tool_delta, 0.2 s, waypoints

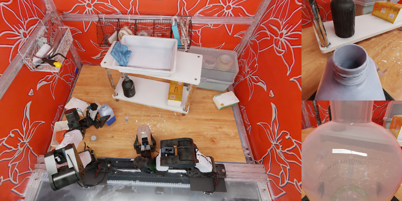R -41 880 335, -12 6 99, 99 0 13, 74. L -271 828 454, 64 34 69, 74 -1 -68, 64. Camera 932, 0 84 55, 100 0 0

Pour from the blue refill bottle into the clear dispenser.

R500500500500500500459 L501507500496501499460
